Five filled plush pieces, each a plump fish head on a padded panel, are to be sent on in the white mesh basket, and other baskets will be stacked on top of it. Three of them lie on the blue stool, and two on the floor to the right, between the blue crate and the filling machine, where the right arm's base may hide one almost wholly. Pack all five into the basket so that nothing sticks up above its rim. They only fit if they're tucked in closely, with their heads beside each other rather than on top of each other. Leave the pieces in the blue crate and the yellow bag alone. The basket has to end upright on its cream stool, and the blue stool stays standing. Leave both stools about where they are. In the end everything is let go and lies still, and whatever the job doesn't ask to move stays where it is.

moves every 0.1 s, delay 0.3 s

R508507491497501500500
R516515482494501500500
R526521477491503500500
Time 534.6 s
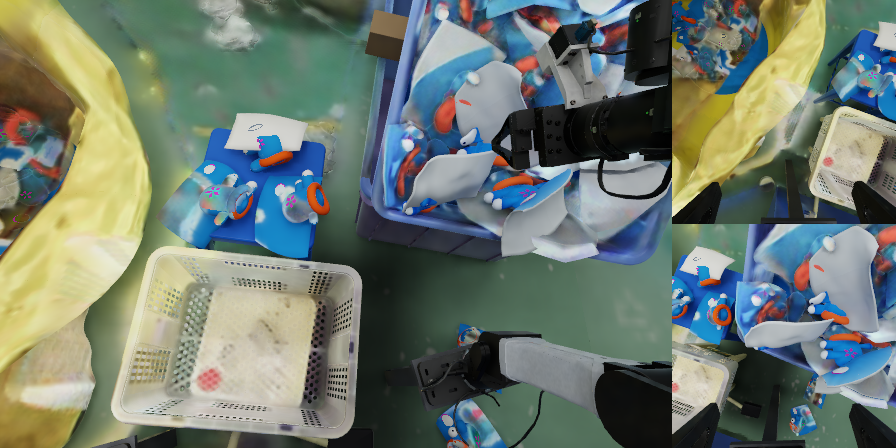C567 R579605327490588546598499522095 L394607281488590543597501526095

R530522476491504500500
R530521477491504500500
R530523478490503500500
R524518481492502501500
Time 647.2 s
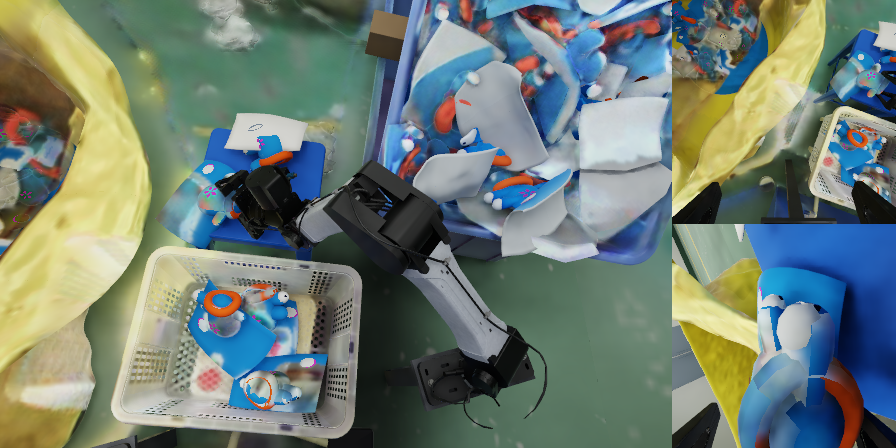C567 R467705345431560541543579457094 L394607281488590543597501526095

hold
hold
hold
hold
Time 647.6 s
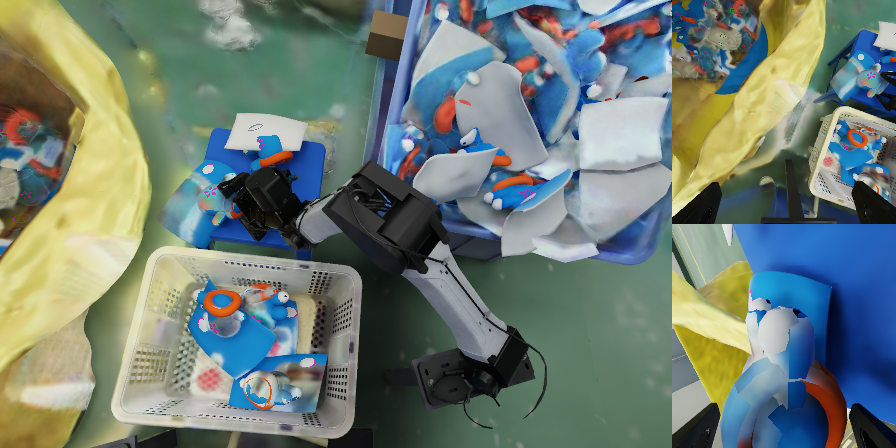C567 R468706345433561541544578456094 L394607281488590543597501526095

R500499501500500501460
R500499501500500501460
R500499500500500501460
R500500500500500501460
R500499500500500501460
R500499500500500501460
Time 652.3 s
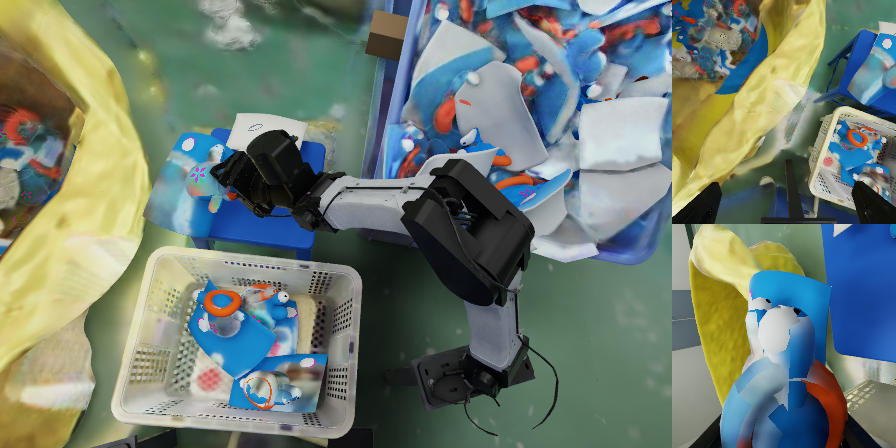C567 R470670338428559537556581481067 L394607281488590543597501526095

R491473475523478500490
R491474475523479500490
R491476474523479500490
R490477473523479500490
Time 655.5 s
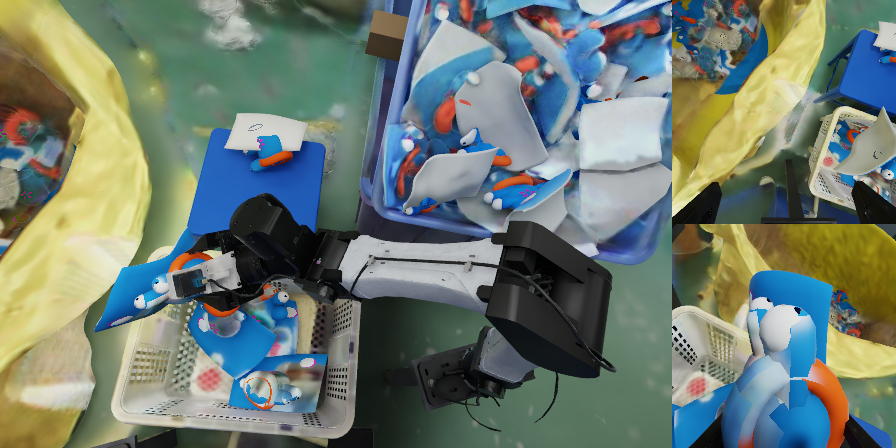C567 R464654289417555496472464589067 L394607281488590543597501526095

R506505482522482498490
R506505481522482497490
R506506479522482497490
R506506479522482497490
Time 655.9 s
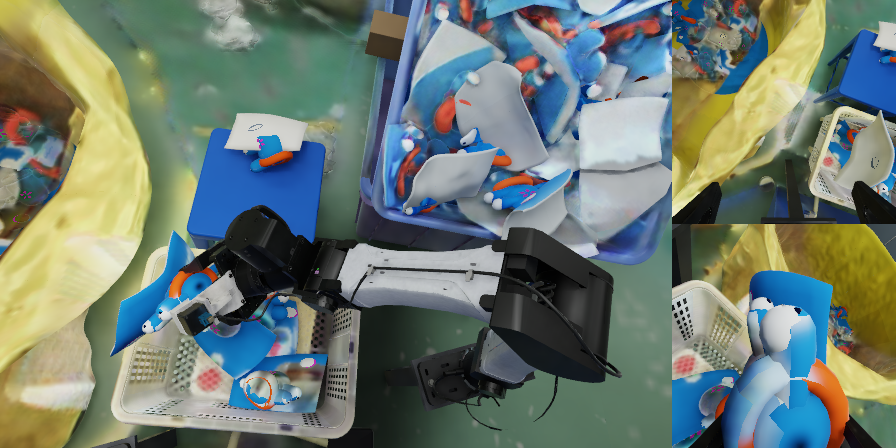C567 R465656284419558493456447572066 L394607281488590543597501526095

R506506480522482498490
R506507481522482498490
R507508482521482497490
R506510482521482497490
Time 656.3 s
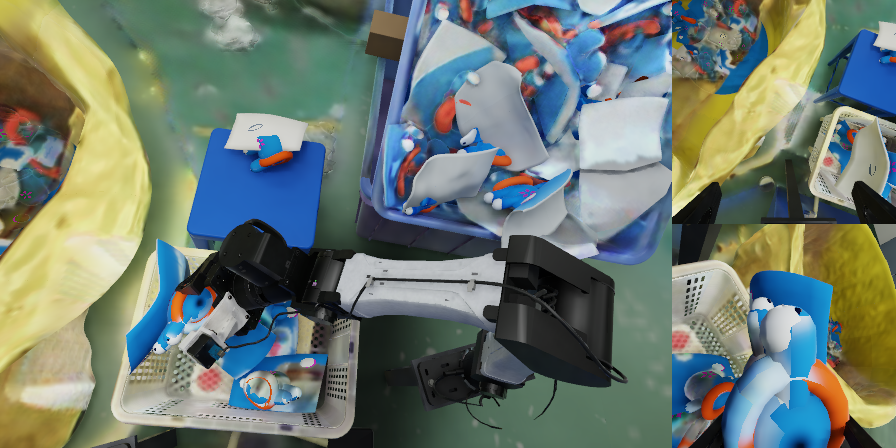C567 R465657278421561491444434550066 L394607281488590543597501526095

R507512482520483496490
R506516483516485496490
R507519486512488495490
R507521489509491495490
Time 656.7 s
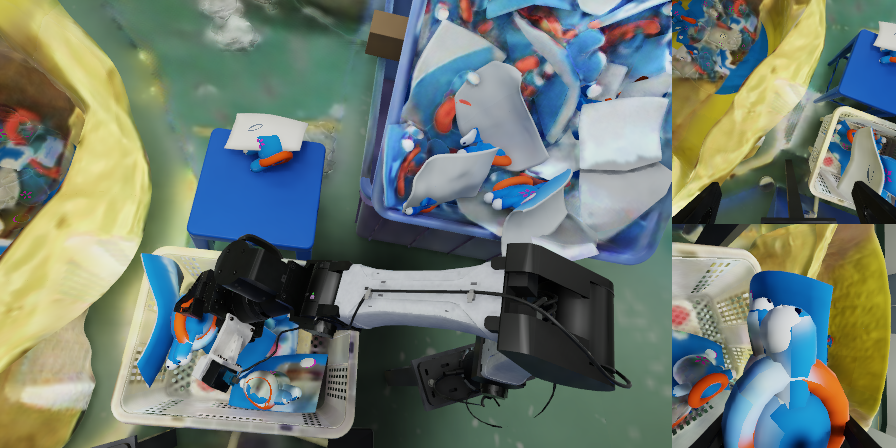C567 R466659273424564491436427524066 L394607281488590543597501526095

R507523491507493494490
R507523492504495494490
R504521490504494496490
R503519489505493497490
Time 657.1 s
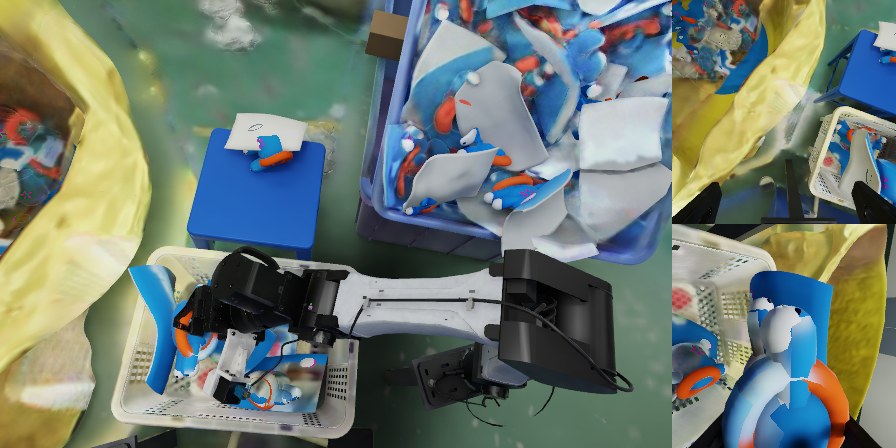C567 R467661270425566491434425506066 L394607281488590543597501526095

R500517488505492499490
R498516491505493501490
R497515494505494502490
R499513495503496501490
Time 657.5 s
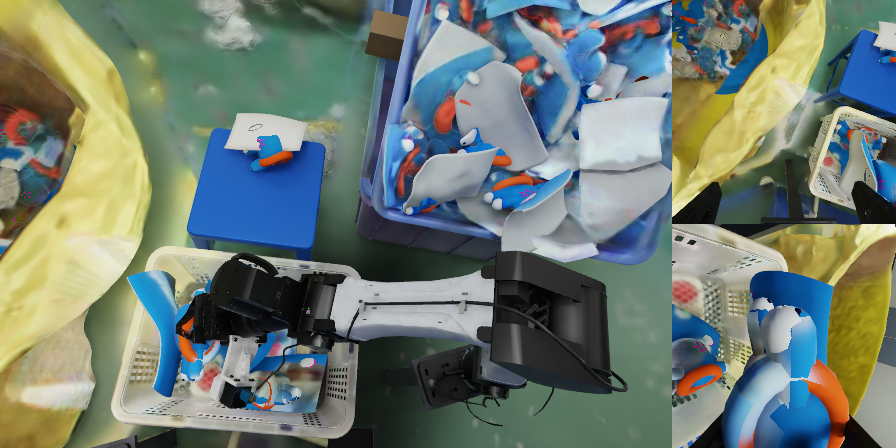C567 R467664269427567490432426498066 L394607281488590543597501526095

R499510495
R500508494
R500509495
R501510494
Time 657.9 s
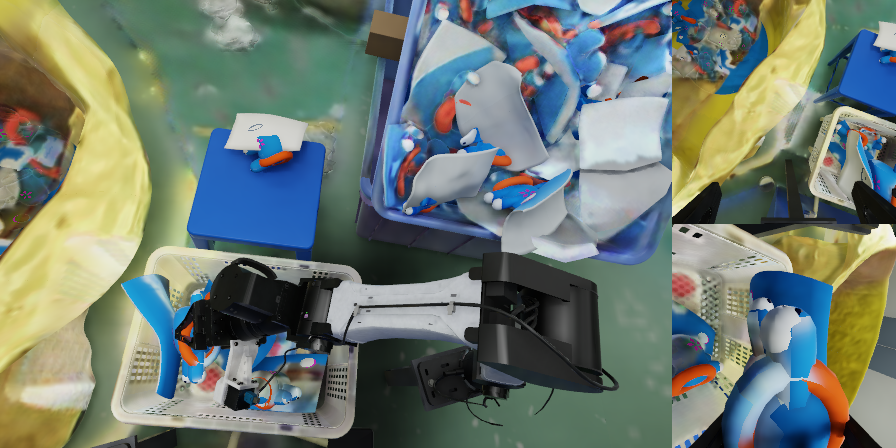C567 R466665268426566490434425491066 L394607281488590543597501526095

R502510495
R502507497
R501503499
hold
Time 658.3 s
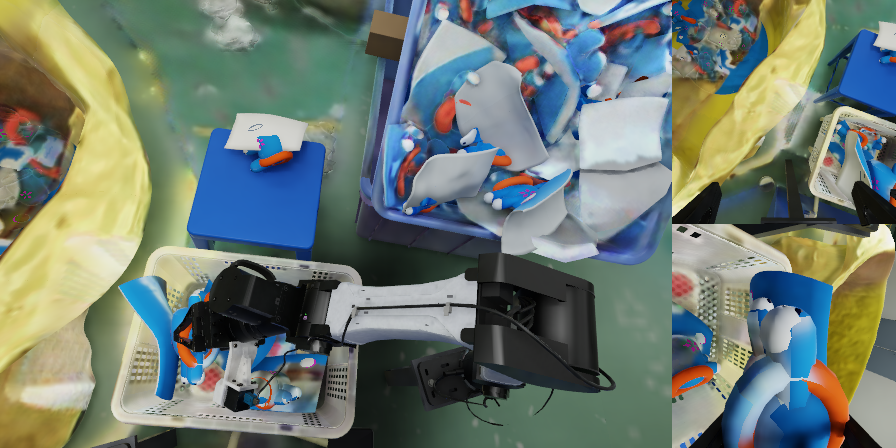C567 R466666268426566489435425489066 L394607281488590543597501526095

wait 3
R497505501500501502490
R495510502501501503490
R495520502502501503490
R495525501502501503490
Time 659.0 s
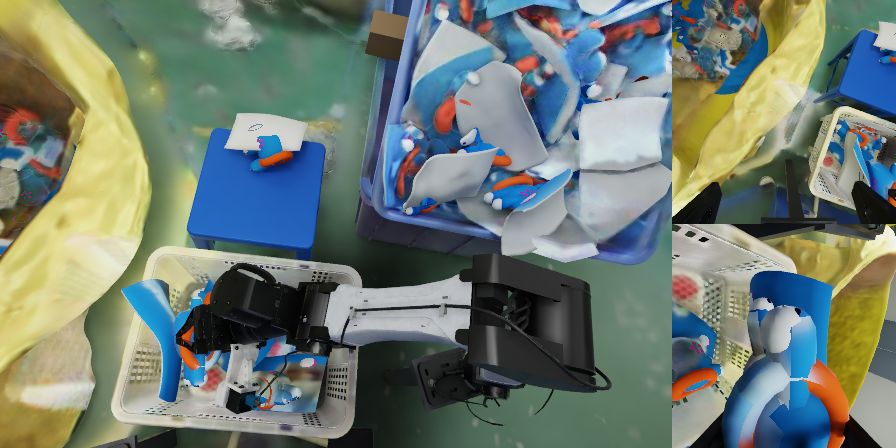C567 R466668267426567489434425489066 L394607281488590543597501526095

R495529501502501503490
R494531501503501504490
R494534502502501504490
R495536502502501504490
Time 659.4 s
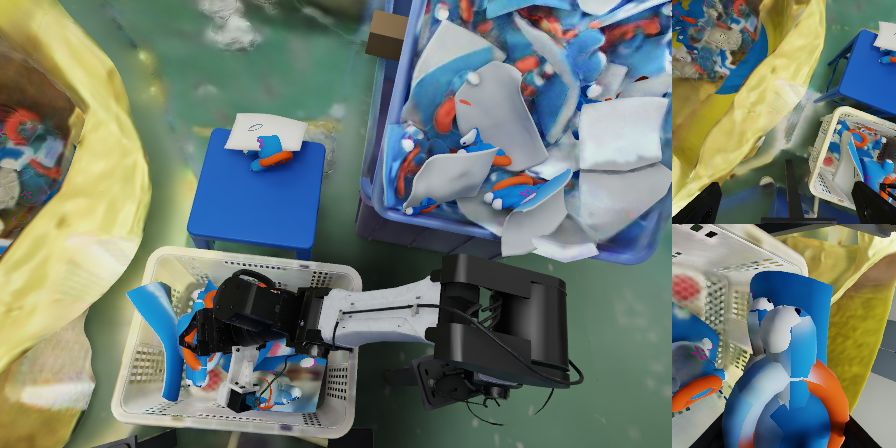C567 R466675267426566489435425489066 L394607281488590543597501526095

R494524502502501504490
R491522503502501505490
R488523503502501506490
R487529503501501505490
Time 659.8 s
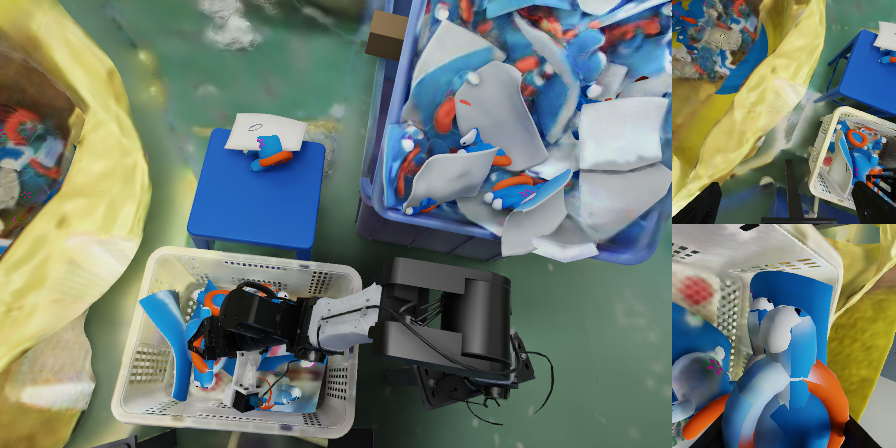C567 R467690267427567490434426489066 L394607281488590543597501526095

R488532503501501504490
R489525503501500504490
R489517503501500505490
R491509503501500504490
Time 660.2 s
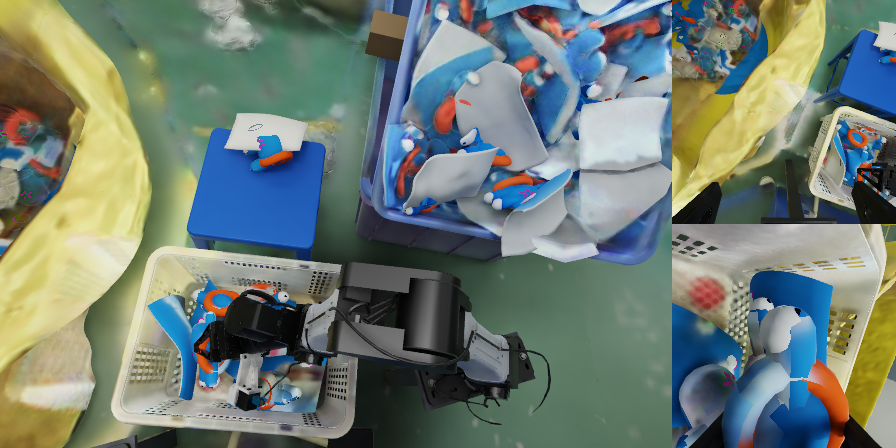C567 R467702267427567490434426489066 L394607281488590543597501526095

R494507502501500503490
R496506502
R497507501501500501490
R499508501
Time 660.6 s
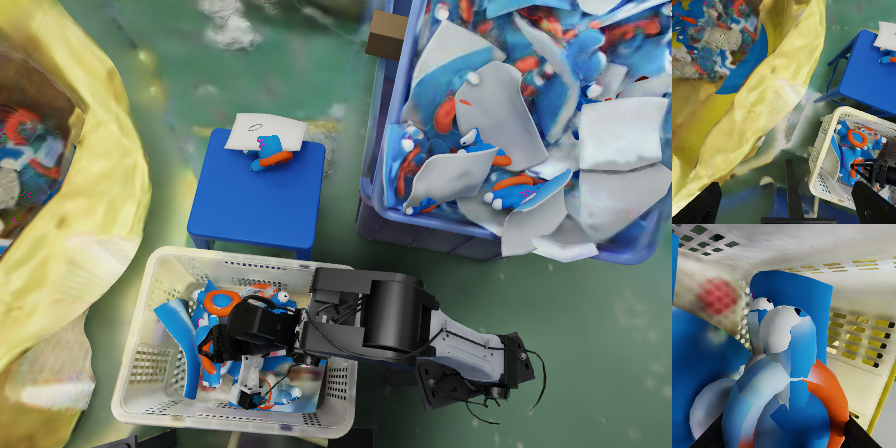C567 R466710267426567490434426489066 L394607281488590543597501526095

R498506501
R498505501501500500490
R499505501
R499506501
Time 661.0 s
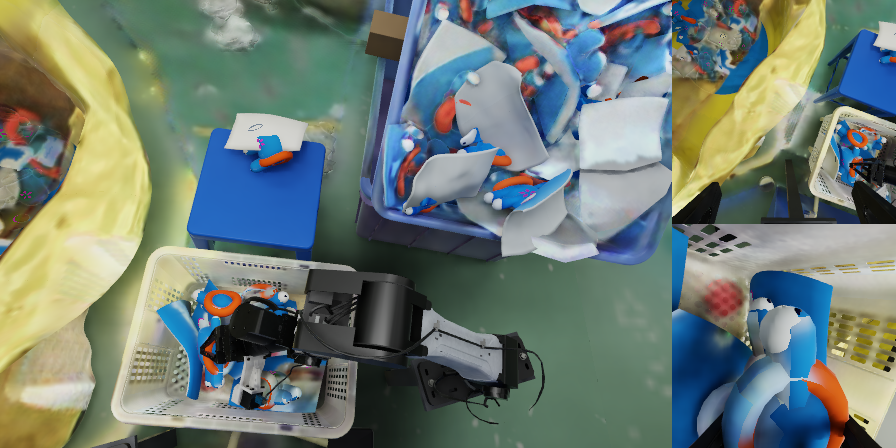C567 R467713266426567490434426489066 L394607281488590543597501526095

R500506501500500500490
R500505501
R500504501
R500504501500500499519
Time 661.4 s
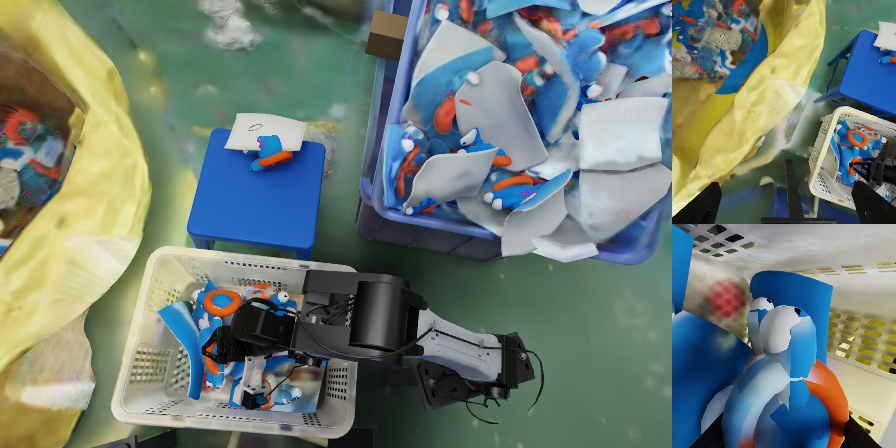C567 R467714266426567490434426489066 L394607281488590543597501526095

R500504501500500499519
R500504501500500499517
R501502501
hold
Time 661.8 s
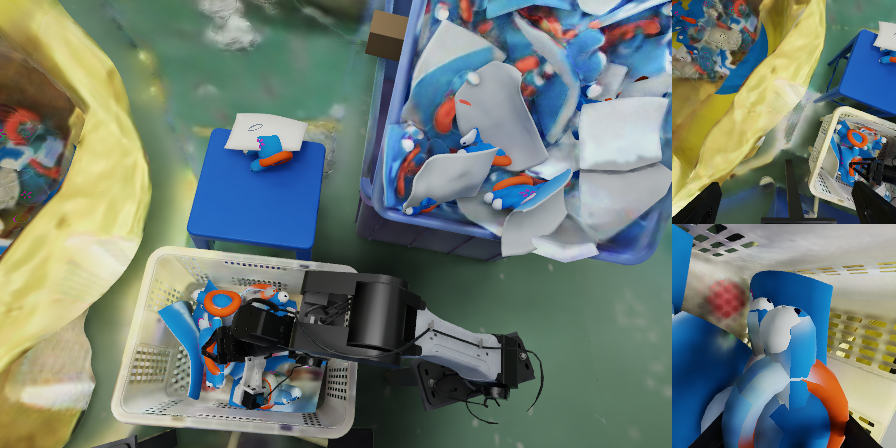C567 R467714266426567490434425489076 L394607281488590543597501526095

hold
hold
hold
hold
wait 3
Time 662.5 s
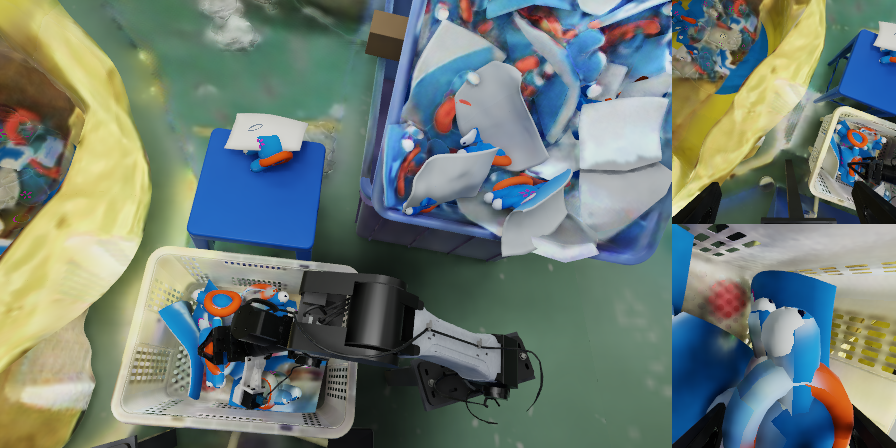C567 R467715266426567490434426489084 L394607281488590543597501526095

hold
hold
R504489501
R509479502500500502500
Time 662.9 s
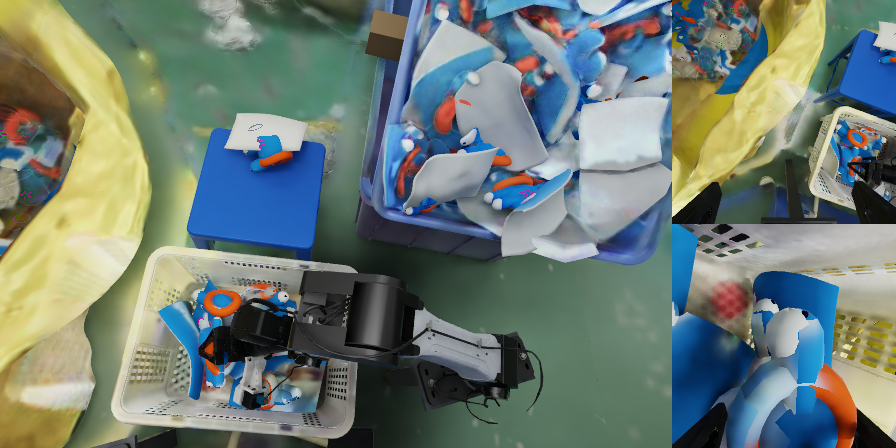C567 R467715266427567490434426489084 L394607281488590543597501526095

R515473502
R514467504499499504500
R514463505498500505500
R518463504497501504500
R517461506494505506511
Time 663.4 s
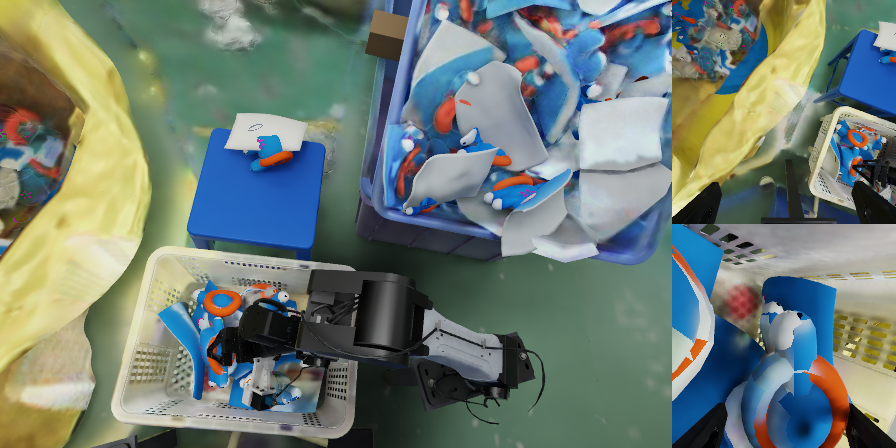C567 R472713266428569490432427489084 L394607281488590543597501526095

R514458510491508509511
R508463516487513510506
R503467519485516512500
R498469521483517513500
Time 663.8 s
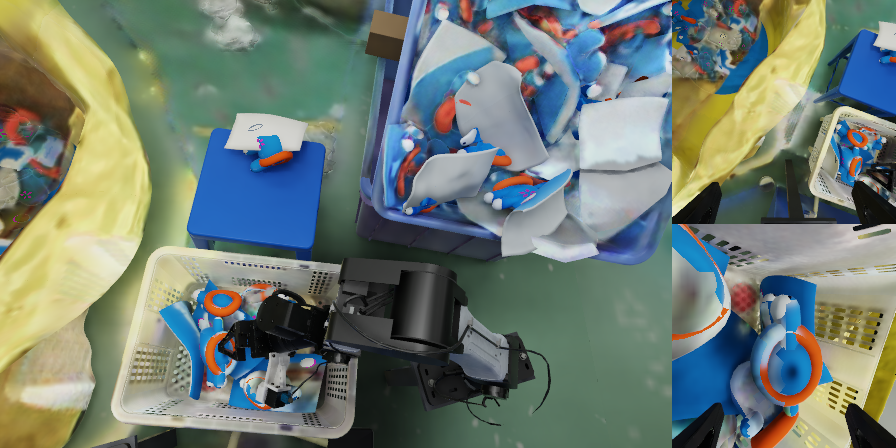C567 R479704267427567489433426493092 L394607281488590543597501526095

R497470521482518513500
R496470523481519513500
R496470523480519514500
R497471523480519514500
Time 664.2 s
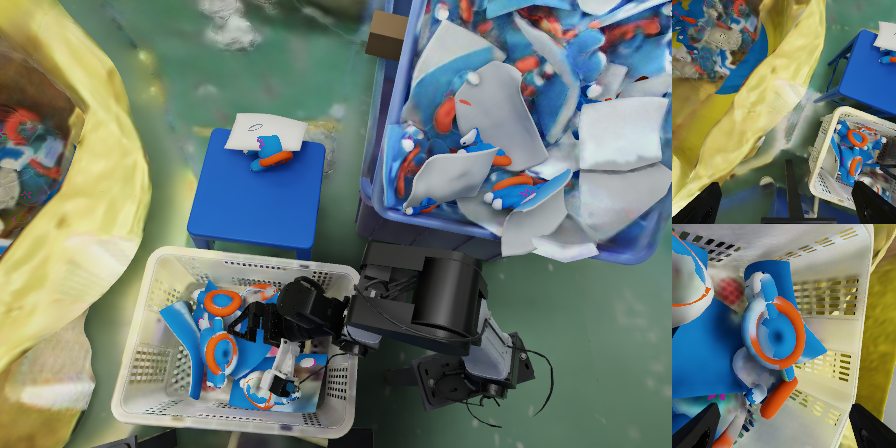C567 R483698273422562493438423512094 L394607281488590543597501526095

R498473523480520513500
R499475524480520513500
R500476525480520512500
R500475528481521513500
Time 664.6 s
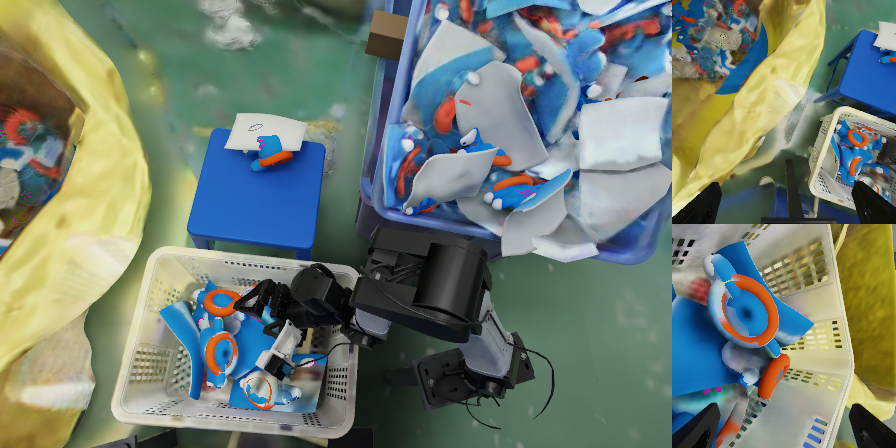C567 R484694280416555498449423537094 L394607281488590543597501526095

R501475529481522513500
R501472529481522514500
R501471530482522515500
R502470531482522515500
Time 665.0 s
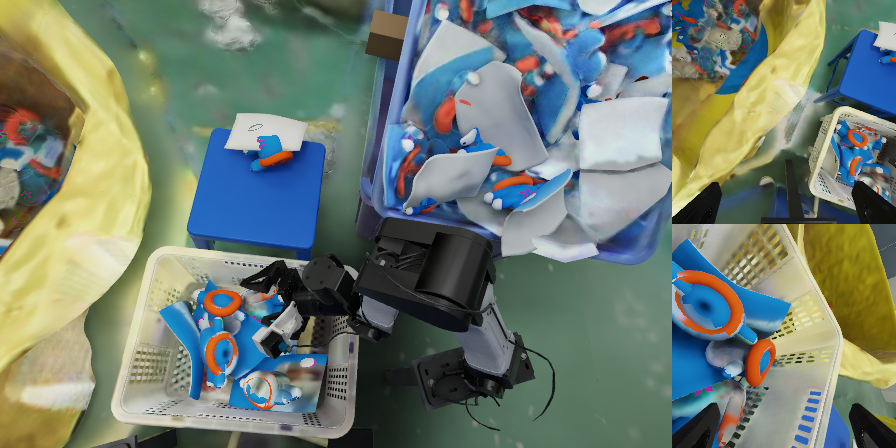C567 R485690287413548506464428560094 L394607281488590543597501526095

R502470531482522515500
R503470531482521515500
R503470531482521516500
R503470532483521517500
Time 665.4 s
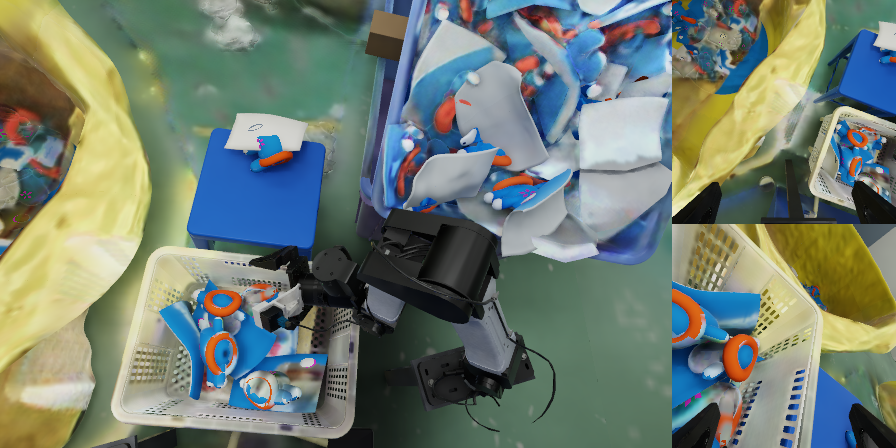C567 R486687295411543515483439577094 L394607281488590543597501526095

R503471532483521517500
R502469535484521518500
R500467537484521519500
R501475538484522518500
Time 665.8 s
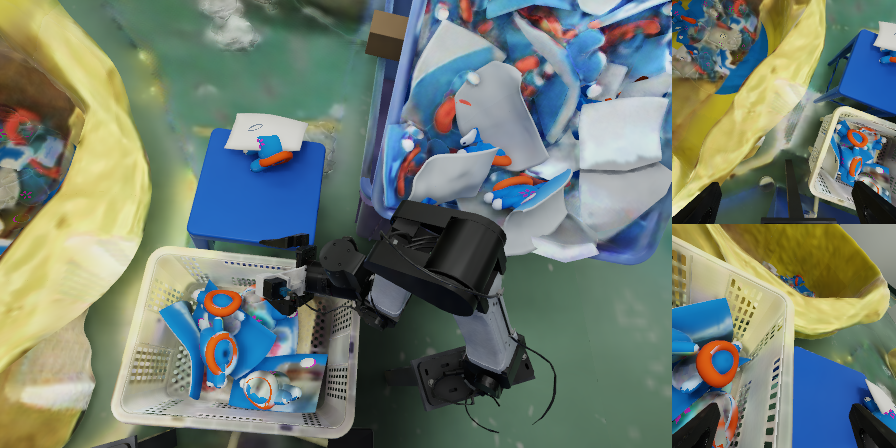C567 R488683303411539525504453588094 L394607281488590543597501526095

R504484536483522516500
R507490535483522515500
R510495535482522515500
R511498536482523515500
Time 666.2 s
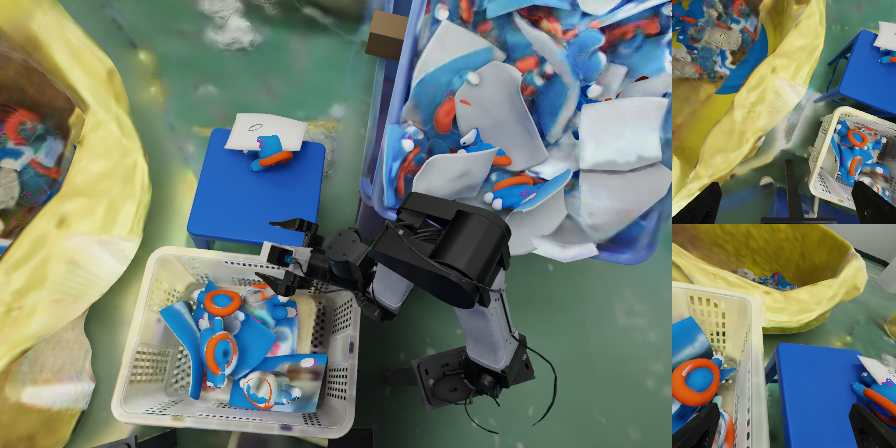C567 R489680311413535535526471592094 L394607281488590543597501526095

R511498537483523515500
R512499537484523515500
R513502537484523514500
R515506535483523514500
